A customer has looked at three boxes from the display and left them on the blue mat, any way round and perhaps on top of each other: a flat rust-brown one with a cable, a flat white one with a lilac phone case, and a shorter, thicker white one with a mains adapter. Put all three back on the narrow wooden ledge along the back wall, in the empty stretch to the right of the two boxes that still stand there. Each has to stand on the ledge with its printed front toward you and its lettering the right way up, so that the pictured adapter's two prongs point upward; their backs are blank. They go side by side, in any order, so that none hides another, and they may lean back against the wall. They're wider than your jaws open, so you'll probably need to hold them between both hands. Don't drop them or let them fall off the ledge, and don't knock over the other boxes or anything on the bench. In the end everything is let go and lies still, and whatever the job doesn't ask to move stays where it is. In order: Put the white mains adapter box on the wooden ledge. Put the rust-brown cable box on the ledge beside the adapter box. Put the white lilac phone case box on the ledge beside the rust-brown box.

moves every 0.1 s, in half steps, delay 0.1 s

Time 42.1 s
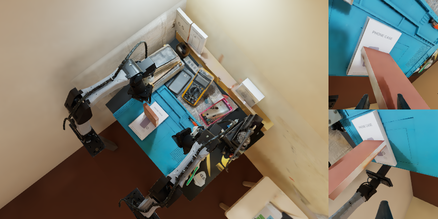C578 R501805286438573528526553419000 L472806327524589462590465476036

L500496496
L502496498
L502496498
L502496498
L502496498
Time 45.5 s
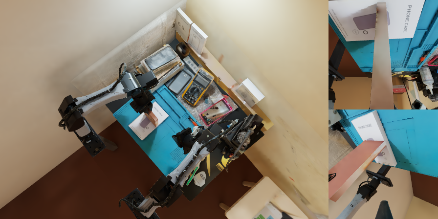C578 R501806287438573528526553419000 L476805314531587461576502565010

R496500496 L504494504502500498491
R496500496 L509486509504500496491
R496500496 L549452541522498471491
R496500496 L589418572542498447491
R496500496 L628388601559496424491
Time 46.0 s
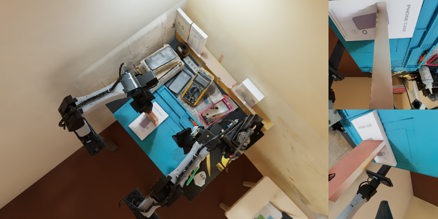C578 R501806287438573528526553419000 L481802318539586468576490565010

R496500496 L647368614568494408491
R496498496 L649362608568494410491
R496500496 L647358602566494414491
R496500496 L650366590557496426491
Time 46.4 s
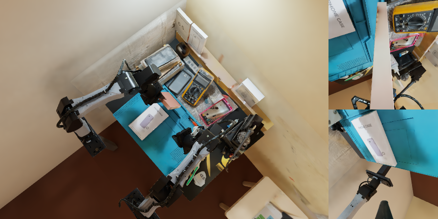C578 R501806287438573528526553419000 L496792330564576490565453559010

R496498496 L655370581551498433491
R496500496 L668400567540500449491
R496500496 L669430555533500462491
R496498496 L668468539522502477491
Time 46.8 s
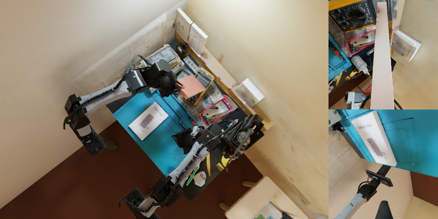C578 R501806287438573528526553419000 L522783339579562501554431548010

R496500496 L662496529515504487491
R496500496 L637512525511504493491
R496498496 L611528523506504496491
R496498496 L571516523506502494491
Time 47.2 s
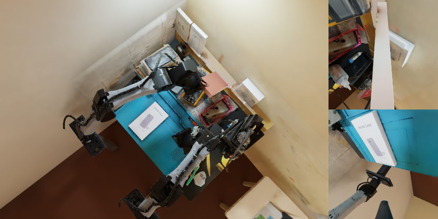C578 R501806287437573527526553419000 L542789341579562500555430545010

R496498496 L549496523507500488491
R496498496 L527476518509500487491
R496498496 L523460516509500485491
R496498498 L521458515509500483491
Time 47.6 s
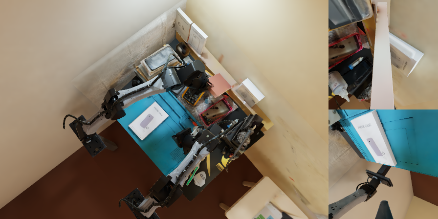C578 R501806286437573527526552419000 L546793342577563499557431545010

R496498498 L521464515509500485491
R496498498 L519470513509500487491
R498498498 L519470513509500487491
R498498498 L519472513507500486491
